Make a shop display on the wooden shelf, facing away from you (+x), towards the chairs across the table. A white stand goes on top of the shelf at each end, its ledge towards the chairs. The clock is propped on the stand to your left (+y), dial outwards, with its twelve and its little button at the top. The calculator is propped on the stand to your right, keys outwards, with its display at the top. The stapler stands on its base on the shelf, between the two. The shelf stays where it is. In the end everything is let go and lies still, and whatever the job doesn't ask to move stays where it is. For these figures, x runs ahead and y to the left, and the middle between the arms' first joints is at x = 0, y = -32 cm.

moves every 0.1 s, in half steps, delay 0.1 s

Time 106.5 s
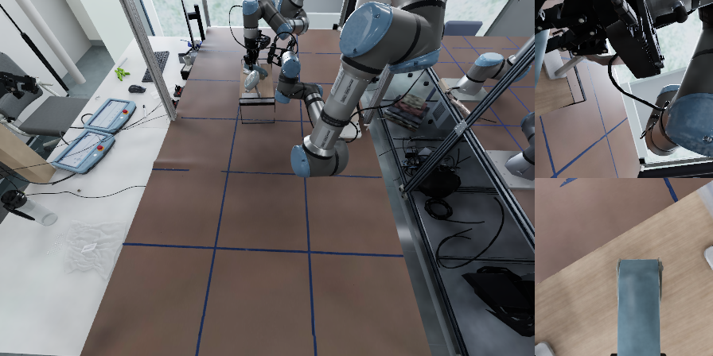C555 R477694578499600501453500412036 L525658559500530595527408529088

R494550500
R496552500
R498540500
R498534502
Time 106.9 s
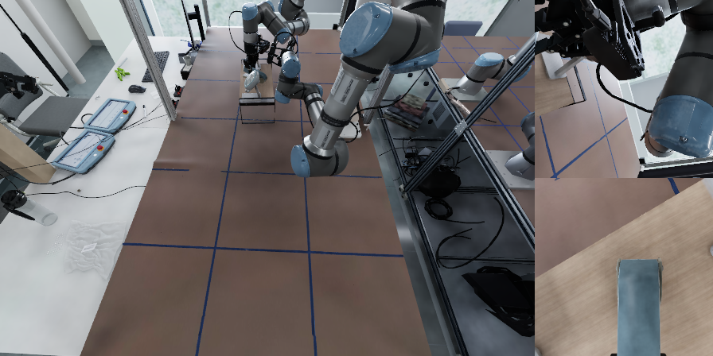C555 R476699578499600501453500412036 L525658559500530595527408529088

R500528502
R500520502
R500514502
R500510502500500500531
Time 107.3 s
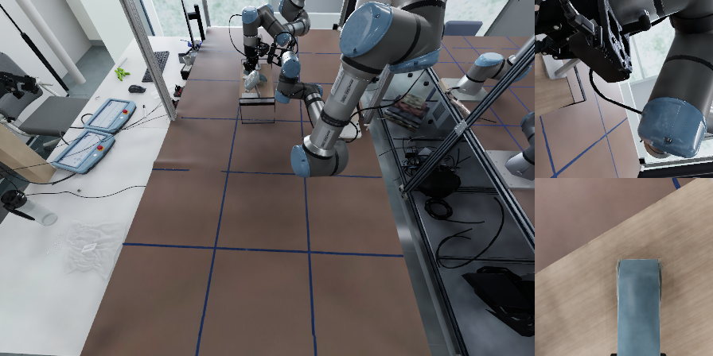C555 R476702578499600501453500412036 L525658559500530595527408529088

R502506502500500500531
R502504502500500500531
R502504502500500498531
R502502500500500498524
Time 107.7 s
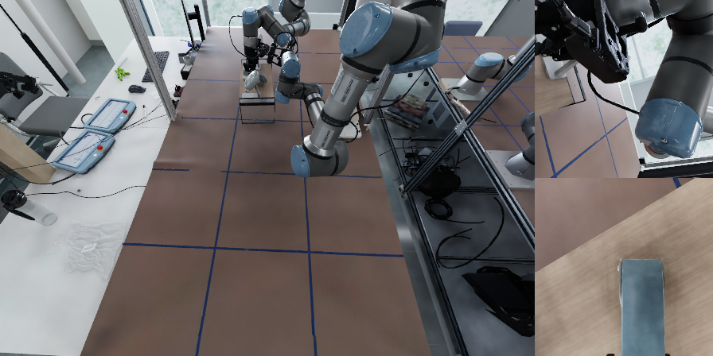C555 R476703579499600501453500412058 L525658559500530595527408529088

R500500500500500500508
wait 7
R500470500
R500442500
R500414500
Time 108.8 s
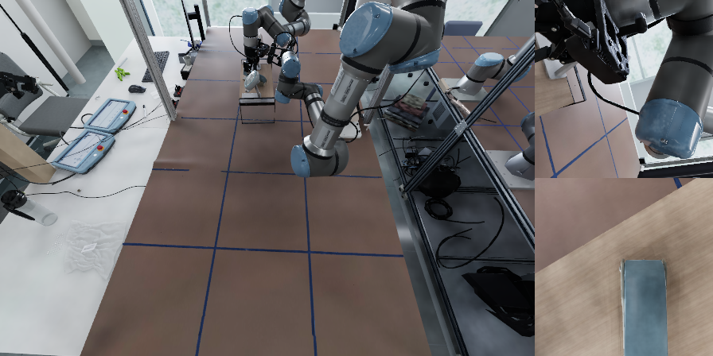C555 R477702579499600501453500412067 L525658559500530595527408529088

R498396498
R508368499500500498507
R518346499500500498507
R528328500500500500515
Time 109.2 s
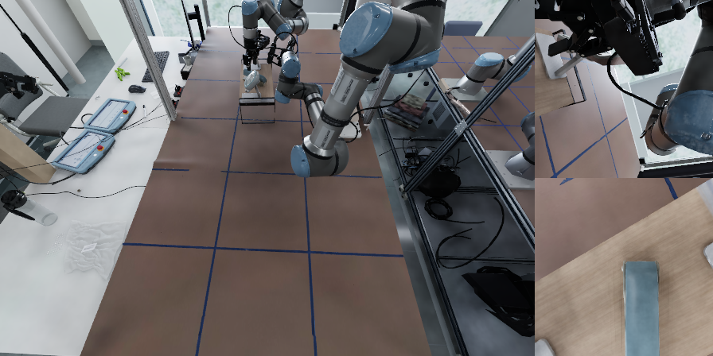C555 R477688579499600501454500411067 L525658559500530595527408529088

R536316499500500500514
R530356500500500500516
R530354500500502500515
R532350499500502500508
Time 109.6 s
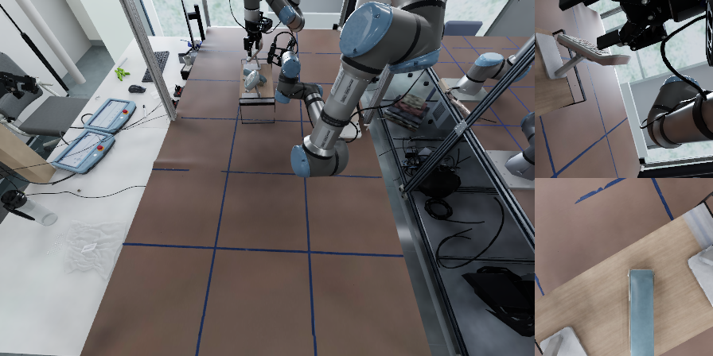C555 R481668578499600501454501411081 L525658559500530595527408529088

R524380500500502500507
R518414500
R510450499
R504474500
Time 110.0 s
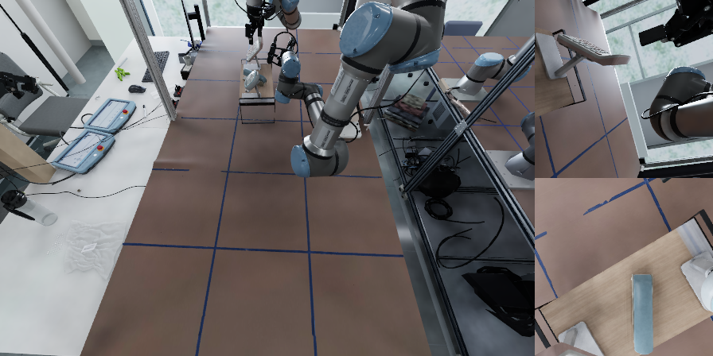C555 R484655578499600501453501412088 L525658559500530595527408529088

R502486500
R500492500
R500496500
hold
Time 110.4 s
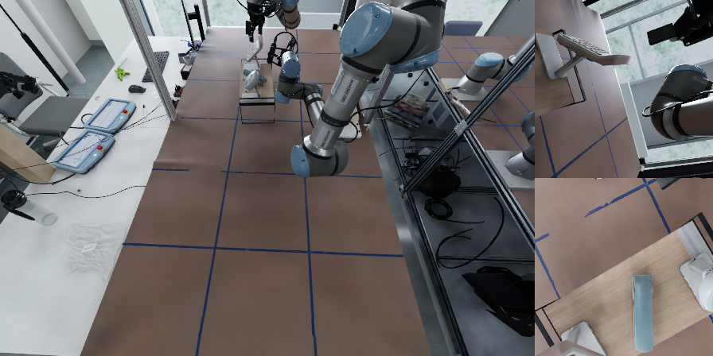C555 R484653578499600501453501412088 L525658559500530595527408529088

hold
hold
hold
hold
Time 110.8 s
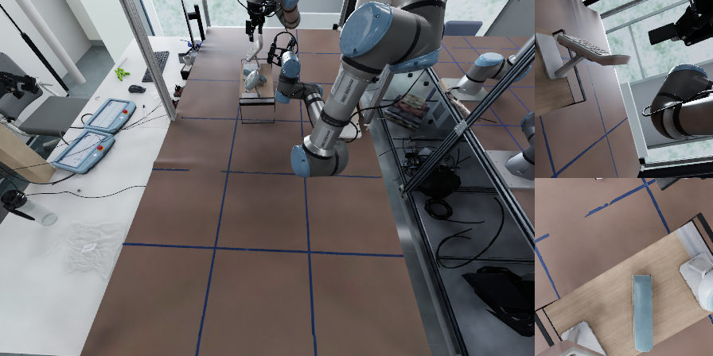C555 R484653578499600501453501412088 L525658559500530595527408529088

hold
hold
hold
hold
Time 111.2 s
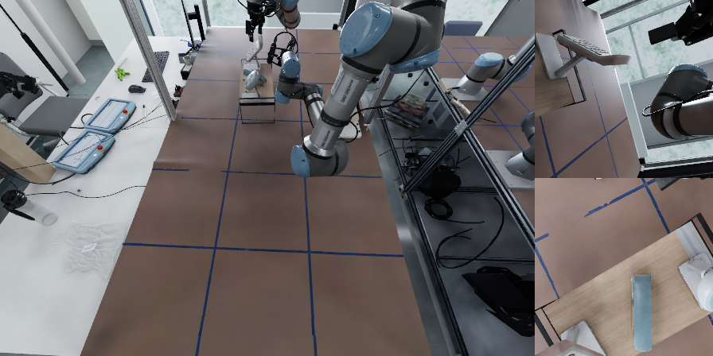C555 R484653578499600501453500412088 L525658559500530595527408529088

hold
hold
hold
hold
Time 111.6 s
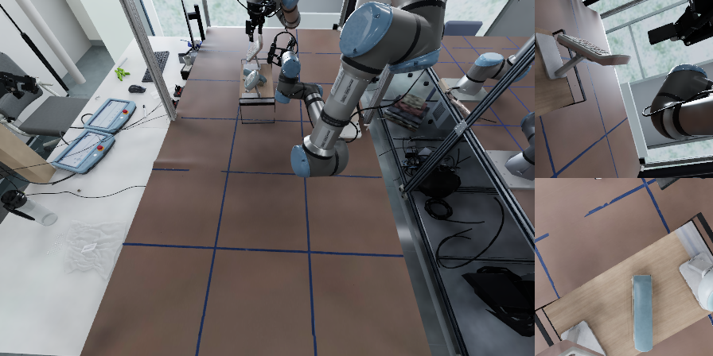C555 R484653578499600501453501412088 L525658559500530595527408529088

done
